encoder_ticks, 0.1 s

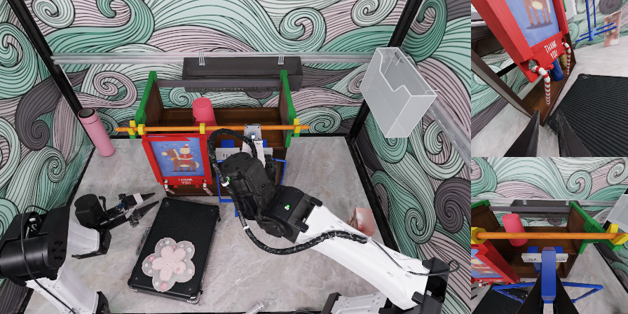R joints 55 76 78 -28 53 20, 310 -91 390, 97 -2 -25, -2 -100 1, 12. L joints 11 100 23 62 65 38, 340 214 135, 57 -81 -11, -77 -49 -41, 26. Camera -127 -54 880, 65 0 -76, -1 -100 -1
2678,2918,2940,1732,2648,2275,12,2168,3182,2304,2750,2786,2479,26

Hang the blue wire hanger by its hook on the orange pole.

2674,2921,2944,1734,2640,2274,0,2168,3182,2304,2750,2786,2479,26
